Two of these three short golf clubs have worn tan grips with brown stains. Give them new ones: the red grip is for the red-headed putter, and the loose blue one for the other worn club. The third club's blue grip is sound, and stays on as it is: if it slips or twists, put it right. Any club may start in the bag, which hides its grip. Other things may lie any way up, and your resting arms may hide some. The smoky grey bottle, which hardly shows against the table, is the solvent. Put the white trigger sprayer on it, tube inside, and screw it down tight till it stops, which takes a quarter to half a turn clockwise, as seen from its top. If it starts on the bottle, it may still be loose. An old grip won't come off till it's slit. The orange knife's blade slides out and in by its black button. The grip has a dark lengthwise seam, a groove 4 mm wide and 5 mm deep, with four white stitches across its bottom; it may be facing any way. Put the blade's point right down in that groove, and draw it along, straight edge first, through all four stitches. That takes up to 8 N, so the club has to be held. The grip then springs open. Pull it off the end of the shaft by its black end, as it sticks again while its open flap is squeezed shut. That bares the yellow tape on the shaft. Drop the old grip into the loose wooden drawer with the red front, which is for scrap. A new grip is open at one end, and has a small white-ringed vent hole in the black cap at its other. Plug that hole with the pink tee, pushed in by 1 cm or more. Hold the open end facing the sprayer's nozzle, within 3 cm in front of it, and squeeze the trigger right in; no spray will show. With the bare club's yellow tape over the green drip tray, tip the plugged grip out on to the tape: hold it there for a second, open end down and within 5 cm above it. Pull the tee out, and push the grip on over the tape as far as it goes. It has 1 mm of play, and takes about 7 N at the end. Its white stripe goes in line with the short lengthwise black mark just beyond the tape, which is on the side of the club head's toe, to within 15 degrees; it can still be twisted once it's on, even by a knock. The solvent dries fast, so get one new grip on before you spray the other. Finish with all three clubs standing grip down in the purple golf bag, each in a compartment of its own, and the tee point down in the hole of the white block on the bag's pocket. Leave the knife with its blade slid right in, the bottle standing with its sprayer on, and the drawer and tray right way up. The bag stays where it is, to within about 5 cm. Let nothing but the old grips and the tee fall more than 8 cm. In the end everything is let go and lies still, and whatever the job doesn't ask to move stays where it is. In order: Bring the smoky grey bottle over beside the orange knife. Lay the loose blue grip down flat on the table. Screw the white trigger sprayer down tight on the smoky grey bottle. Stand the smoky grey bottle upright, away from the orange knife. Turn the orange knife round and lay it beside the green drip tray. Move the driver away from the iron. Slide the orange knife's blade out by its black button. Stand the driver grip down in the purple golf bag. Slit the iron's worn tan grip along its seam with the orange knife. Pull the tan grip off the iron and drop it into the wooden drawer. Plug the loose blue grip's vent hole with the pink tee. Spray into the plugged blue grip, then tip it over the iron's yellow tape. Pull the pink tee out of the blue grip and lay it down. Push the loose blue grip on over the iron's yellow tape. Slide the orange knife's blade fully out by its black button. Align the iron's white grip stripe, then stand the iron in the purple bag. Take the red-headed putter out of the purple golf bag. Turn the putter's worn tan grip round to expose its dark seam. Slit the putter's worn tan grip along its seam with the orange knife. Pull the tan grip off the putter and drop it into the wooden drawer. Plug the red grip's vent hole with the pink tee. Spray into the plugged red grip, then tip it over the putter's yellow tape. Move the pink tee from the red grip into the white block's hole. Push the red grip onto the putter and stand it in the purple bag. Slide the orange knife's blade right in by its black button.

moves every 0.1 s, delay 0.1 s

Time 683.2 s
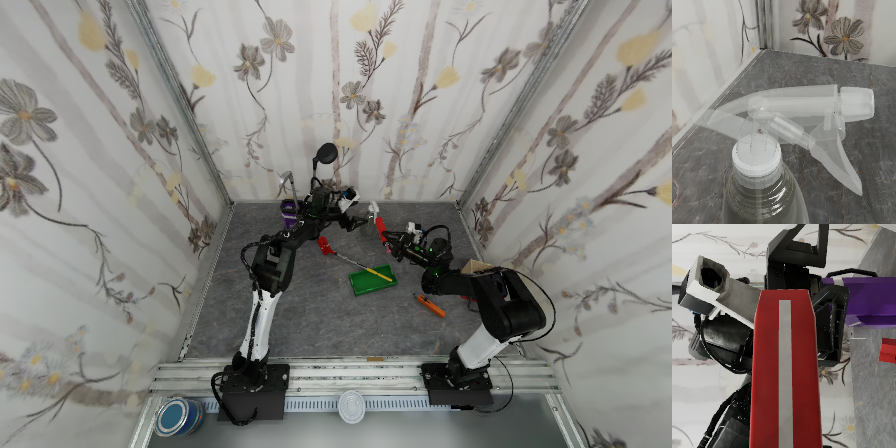C551 R541670382420499559499600501027 L529682416592526530530502405096

R500503509 L520507505
R500503510 L520505508
R500503508 L517506505498498500500
R500502507 L515507503
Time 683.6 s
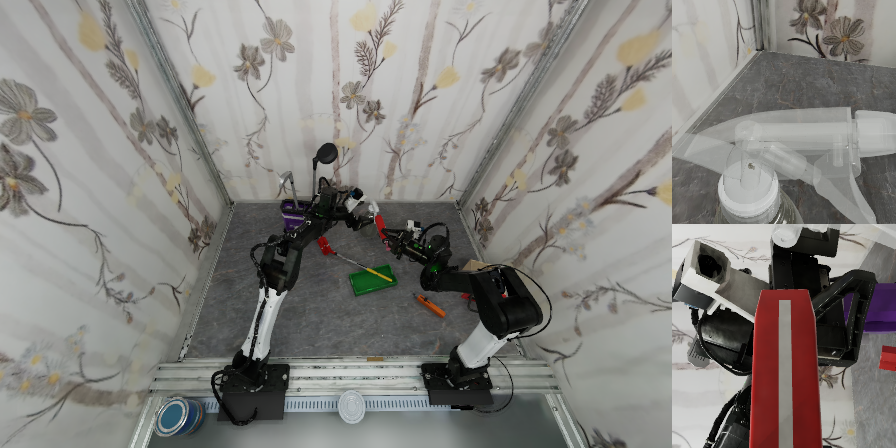C551 R541671384420499560499600501027 L534683418592526529530502405096

R500502506500501499490 L513506502
R500503506 L513505503
R500503506 L513504502
R500503507 L513504502
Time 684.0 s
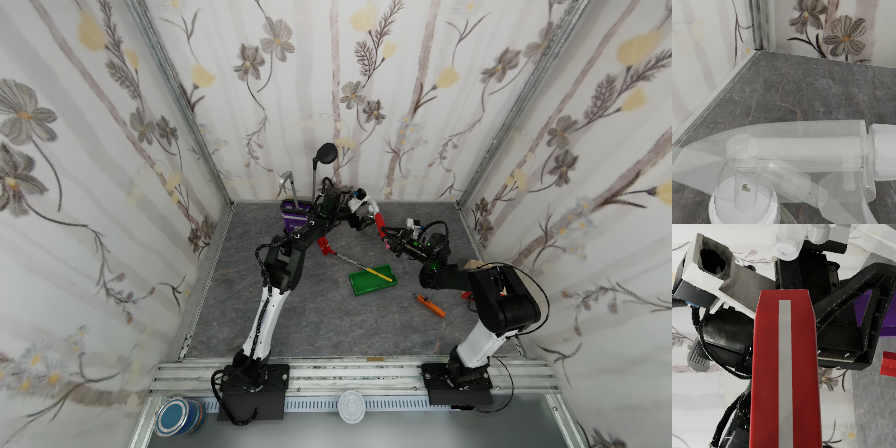C551 R541670386420499560499600500027 L537684419592526529530502405096

R500503507 L514505502
R500502504 L511505501
R500502502 L508505500498498501500
R500502501 L505504499498498501500
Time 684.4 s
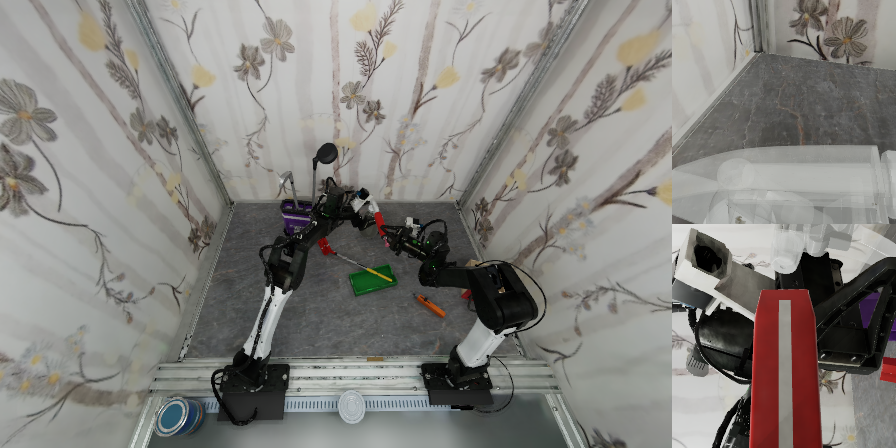C551 R541671387420499560499600500027 L539685419592526529530502405096

R500502501 L505503500
R500502501 L505502500
R500502501 L505502500
R500502501 L505502500
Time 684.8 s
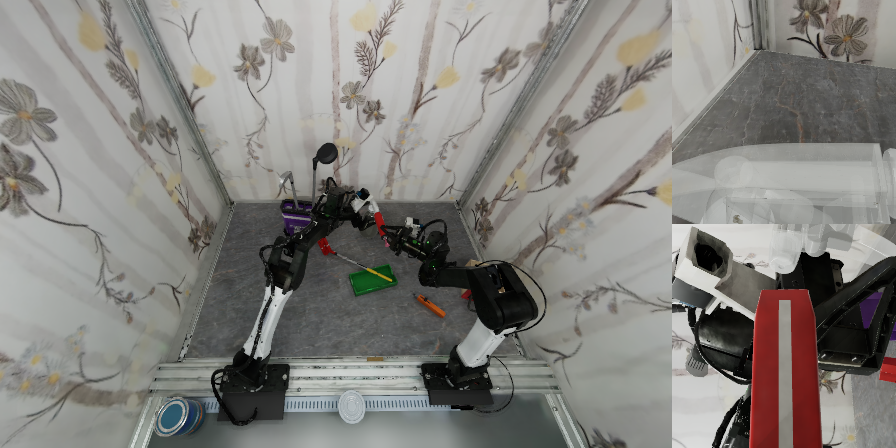C551 R541671387420499560499600500027 L539685420592526529530502405096

L505502500
R500502501 L505502499
L505503499
L505503499
L505503499
